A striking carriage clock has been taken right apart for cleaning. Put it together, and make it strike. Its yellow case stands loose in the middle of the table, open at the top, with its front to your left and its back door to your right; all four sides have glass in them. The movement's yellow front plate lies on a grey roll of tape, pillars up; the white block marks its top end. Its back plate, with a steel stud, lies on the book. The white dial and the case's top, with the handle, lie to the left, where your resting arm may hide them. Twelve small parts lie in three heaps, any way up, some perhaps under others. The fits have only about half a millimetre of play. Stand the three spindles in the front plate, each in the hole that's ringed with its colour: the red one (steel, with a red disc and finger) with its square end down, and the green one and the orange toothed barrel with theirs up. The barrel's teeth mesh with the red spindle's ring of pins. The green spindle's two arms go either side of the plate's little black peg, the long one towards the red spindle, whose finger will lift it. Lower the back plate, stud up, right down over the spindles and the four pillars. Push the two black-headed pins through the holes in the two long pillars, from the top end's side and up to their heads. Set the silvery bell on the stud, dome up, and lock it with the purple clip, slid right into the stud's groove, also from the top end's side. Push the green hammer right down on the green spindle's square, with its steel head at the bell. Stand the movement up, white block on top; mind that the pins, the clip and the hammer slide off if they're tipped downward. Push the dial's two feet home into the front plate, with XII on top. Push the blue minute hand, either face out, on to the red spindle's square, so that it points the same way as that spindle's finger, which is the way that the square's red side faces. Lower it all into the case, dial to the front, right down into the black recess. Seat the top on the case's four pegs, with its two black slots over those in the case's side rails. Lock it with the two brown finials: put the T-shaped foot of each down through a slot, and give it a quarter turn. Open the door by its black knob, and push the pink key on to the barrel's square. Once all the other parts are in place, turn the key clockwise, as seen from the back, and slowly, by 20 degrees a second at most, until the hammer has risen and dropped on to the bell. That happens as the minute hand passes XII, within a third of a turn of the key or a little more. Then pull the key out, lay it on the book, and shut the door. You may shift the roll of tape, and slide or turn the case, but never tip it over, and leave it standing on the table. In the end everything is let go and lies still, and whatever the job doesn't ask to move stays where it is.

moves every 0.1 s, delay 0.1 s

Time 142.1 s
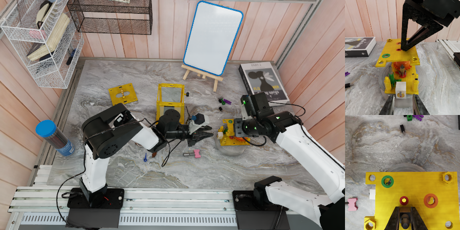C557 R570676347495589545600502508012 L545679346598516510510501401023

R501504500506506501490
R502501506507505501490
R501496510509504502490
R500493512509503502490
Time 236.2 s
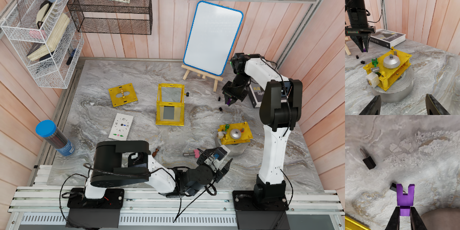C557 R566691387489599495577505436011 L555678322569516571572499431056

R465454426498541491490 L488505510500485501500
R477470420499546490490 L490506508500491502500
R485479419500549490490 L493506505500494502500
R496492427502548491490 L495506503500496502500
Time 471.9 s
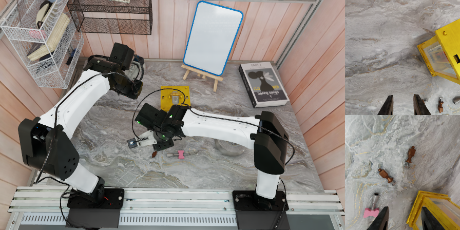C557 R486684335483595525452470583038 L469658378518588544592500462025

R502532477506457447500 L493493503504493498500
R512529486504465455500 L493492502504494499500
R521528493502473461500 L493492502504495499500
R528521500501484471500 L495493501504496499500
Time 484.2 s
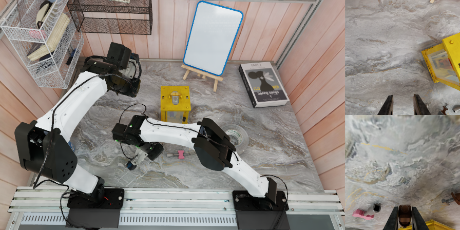C557 R491703334522596516430504571014 L467656379517586548595499468025

R542445503484514513490
R551435510479520522490 L507499497503504498500
R554431513475523528490 L515499495505507496500
R555431516472523536490 L531496490511517489500
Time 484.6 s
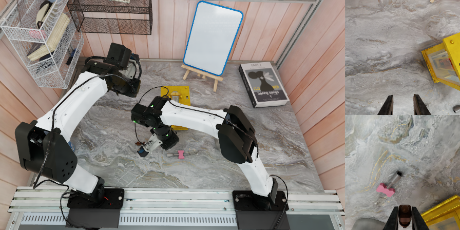C557 R508687339508600495447509584014 L467659378517586547594499467025

R550432518472523542490 L545488487519526482500
R545435522474521548490 L561480484528536477500
R538435526477520552490 L571475485534542474500
R529437535484518558490 L572471488536543475500
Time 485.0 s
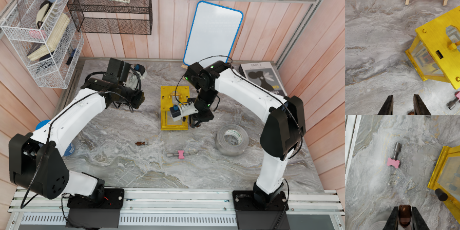C557 R529669353462590477473513596014 L479662371544574550582491443025

R523437542490518562490 L569469490536542476500
R511437554500517564490 L555466494532533480500
R503440564506517564490 L543465495527526484500
R484459552508511550490 L528467497521517488500
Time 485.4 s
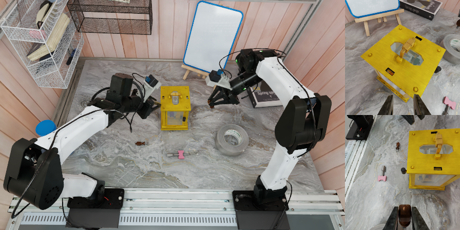C557 R541656368421560487492511599014 L493662368569555547560493420025

R470473537510505536490 L519474498514511492500
R463484515508500523490 L512483497509507495500
R462491506506499515490 L510487497506505497500
R465491502506499510490 L508489496505505497500
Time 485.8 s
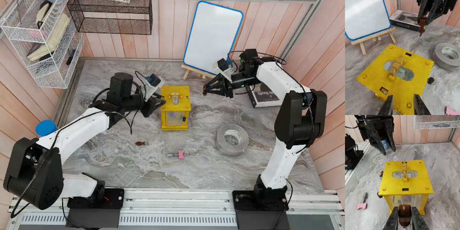C557 R533656379405532496498506600014 L497657368576544547553499415025

R468489501507499508490 L508491496504504498500
R470486500508500507490 L506492497503503498500
R472486499509500506490 L504495497502502499500
R478486499508500505490 L501496498
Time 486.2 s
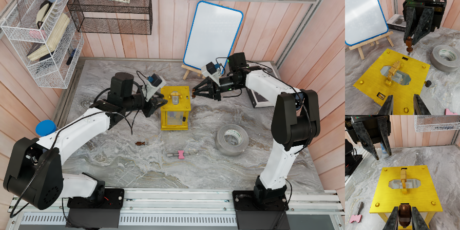C557 R525659379405530495497507600014 L499655368579542545550500413025

R484484501509500504490 L500497499
R487482500510499504490 L499498499
R488482498511498504490 L499498499
R488481496511497505490
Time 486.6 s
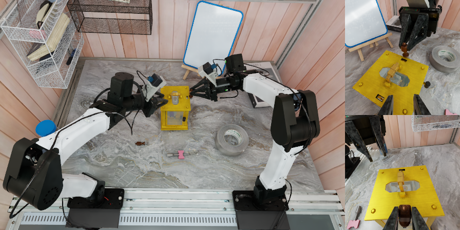C557 R523660381405530498501509600014 L499655367579541545549501413025

R488481495511497505490
R488481494511496505490
R488481494512496505490
R488481494512496505490
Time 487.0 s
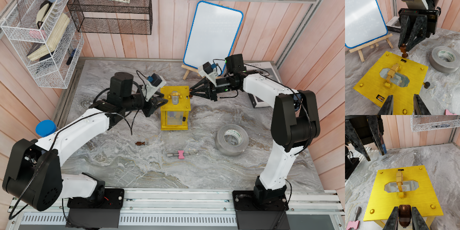C557 R523660381404530498501510599014 L499654367579541545549501413025

R488481494512496505490
R488482495511496504490
R488482495510496504490
R488481495510496504490
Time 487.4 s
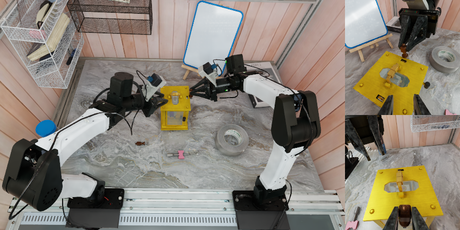C557 R523660381404529499501509600014 L499654367579541545549501413025

R488481495510496504490
R488482495510496504490
R500500500500500500490 L500500500
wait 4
L500498501
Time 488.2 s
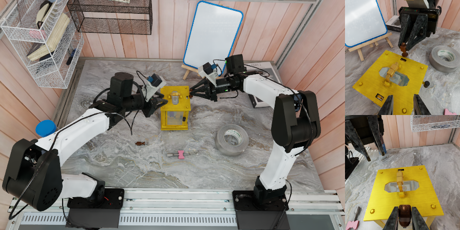C557 R523660381404530499501509600014 L499655367579542545549500413025

R501498501 L500498501
R504498502 L500498501
R505496502 L500498501
R507494503 L500498501
R504489502 L500498501
R502484501502500501490 L500498501
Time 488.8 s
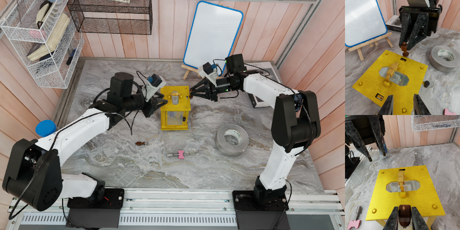C557 R523660380405530498501510600014 L499655367579542545549500413025

R499482500503499502490 L500498501
R498479501505499503490 L500498501
R495480500507499504490 L500498501
R492481499508498505490 L500498501
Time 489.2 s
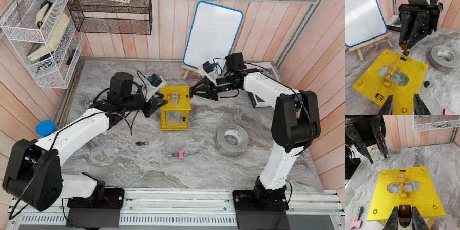C557 R523659380405530497500511599014 L499655367579542545549500413025

R491482498510497506490 L500498501
R489484496512496506490 L500498501
R488485496513496507490 L500498501
R488485496512495507490
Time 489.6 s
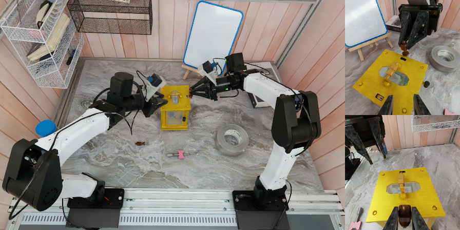C557 R523658380404530498501510600014 L499654367579541545549500413025

R488485496511495506490
R488486495510495505490
R490487495508495505490
R490487494508495505490
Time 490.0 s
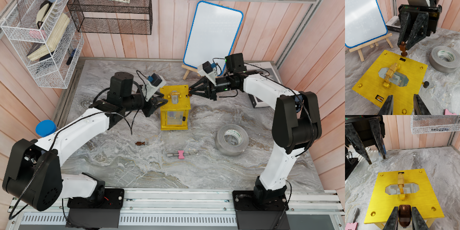C557 R522658381404529499501507600014 L499654367579541545549500413025

R490487494508495505490
R490486494508495505490
R491486494507495505490
R491487494507495505490
R491487494506495505490
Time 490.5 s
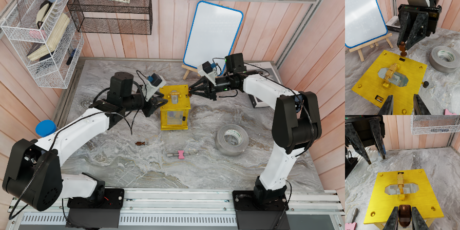C557 R522658381404529499501505600014 L499654367579541545549500413025

R491487494506495505490
R491487494506495505490
R491487494506495505490
R491487494506495505490
R493487495506496505490
R495488496506496505490
R495489497506497504490
R496490497505497504490
R497492497505497504490
R498494498504498503490
R499495499504498503490
R500497499503498502490
R501499499503499502490
R502501500
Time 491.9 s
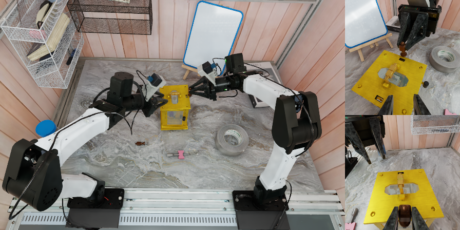C557 R522658381404529499501505600014 L499654367579541545549500413025

R504502501502499501490
R505504501501500501490
R506505502
R507507503499501500490
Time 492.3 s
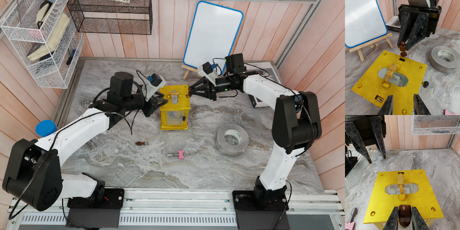C557 R522658381404528499500504600014 L499654367579541545549500413025

R509507503
R512507503
R514507503
R515507503
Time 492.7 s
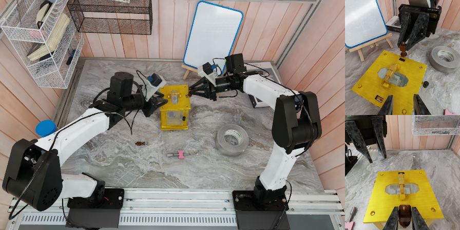C557 R522658381404528499499502600014 L499654367579541545549500413025

R516508503496501499490
R517508504496502499490
R515505505497502500490
R513501505
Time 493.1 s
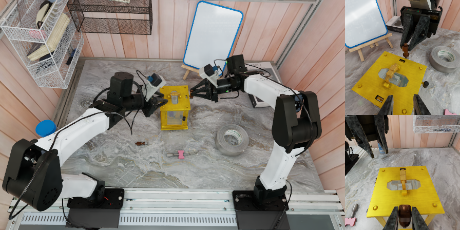C557 R524660380404529498499503600014 L499654367579541545549500413025

R511501505
R510501505
R510501506
R510501506
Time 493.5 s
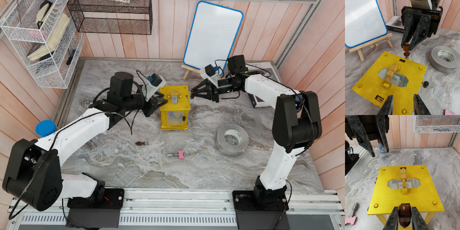C557 R525660380404529498499503600014 L499654367579541545549500413025

R508501505
R504501503
hold
hold
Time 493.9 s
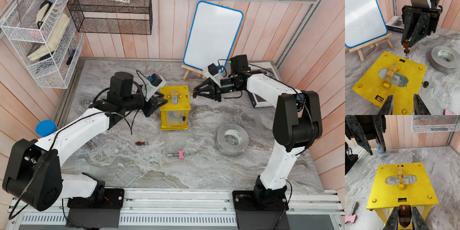C557 R527660381404528499500504600014 L499654367579541545549500413025

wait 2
R500498500 L498500502501502500500
R500496500 L496500505500504501500
R500489500 L495499507500511501500
R500483500 L494500509499517501500
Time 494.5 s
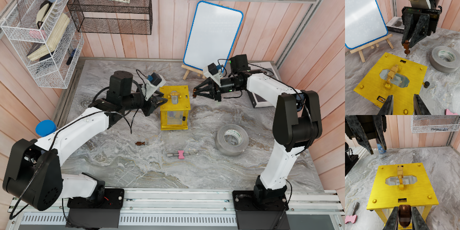C557 R527660381404528499500505600014 L498653368580541545548502412025

R500477499 L495504506498519500500
R500475498 L497506499498519499500
R497477495500510500490 L500507492498515499500
R493479493501520500490 L502506490498511498500
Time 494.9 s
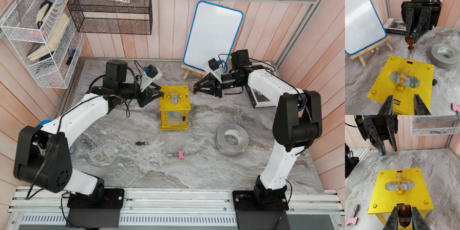C557 R527655382404528500501505600014 L495652374584541534536504407025

R492481494503533500490 L503505491497508498500
R488474504507541500490 L502505493497505499500
R488475515508548501490 L501506496497504499500
R492478522508554502490 L501506496497503499500
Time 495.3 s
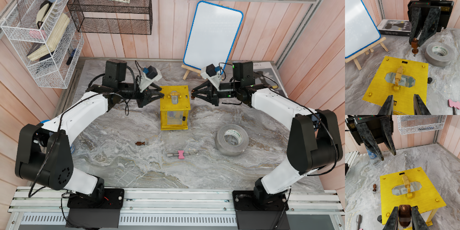C557 R523653375409532525528505596014 L496652372586541530532503405025

R498482523507557504490 L501505498497502499500
R503483523507559504490 L500503498
R509482524508561505490
R513480523509562505490
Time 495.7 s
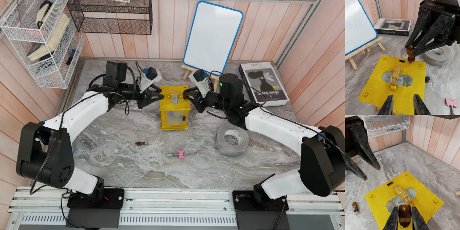C557 R516654375426534557561501579014 L496653371587541528530501405025

R518482520509563506490
R522484518509564506490
R524487518508557506490
R526485515509550506490
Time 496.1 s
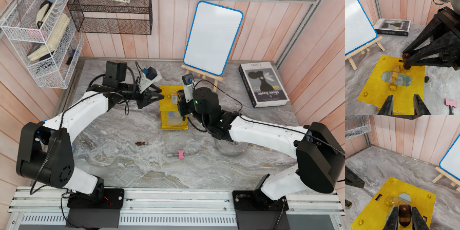C557 R511655377465532588592496538014 L496653371587541527530501404025

R530488512508538506490
R528493509507527506490
R524495506506518505490
R518496504505513505490
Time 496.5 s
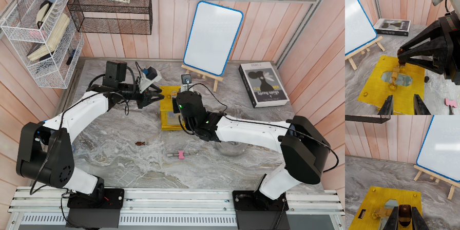C557 R515654379486529595599496516014 L496653371587541527530501404025

R514495503505510505490
R513495502505509504490
R512495501504508504490
R512495501504508504490
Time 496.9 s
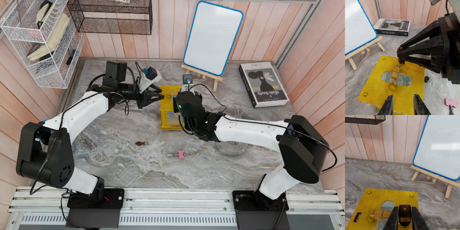C557 R516654380489528595599497512014 L496653371587541527530501404025

R512495501504508503490
R512495501504508503490
R510496501503507503490
R508496500503505502490
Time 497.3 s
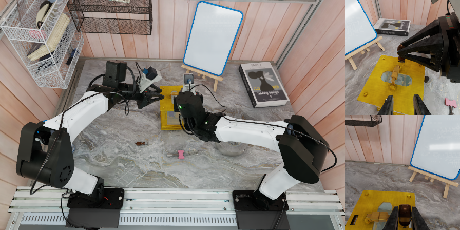C557 R518654380492526596600498509014 L496653371587541527530501404025

R504497500502503502490
R502498500
R500498499
R499498499
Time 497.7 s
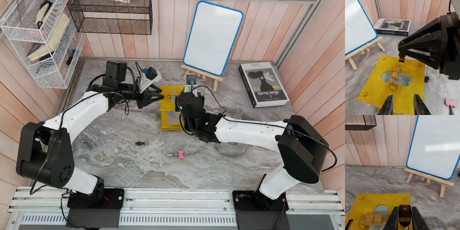C557 R519654380496524597600499504014 L496653371587541527530501404025

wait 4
R499500500
R500500500
R500502501
R501504502
R501506502
R501507502
R500506503
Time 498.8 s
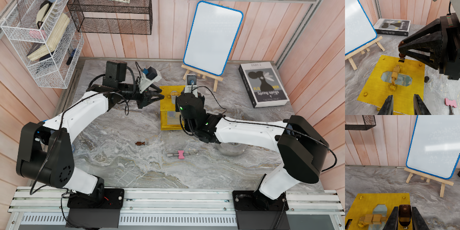C557 R520654380496524597600499504014 L496653371587541527530501404025

R500506503
R499505503
R499505502
R499505502
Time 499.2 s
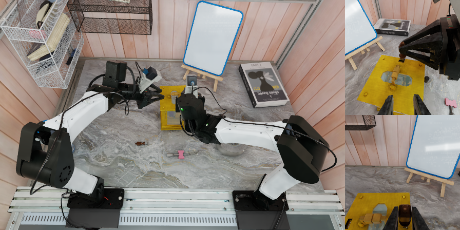C557 R520654380496523597600500504014 L496653371587541527530501405025

R499505503
R499506503
R499505502
R500505502
R501504501
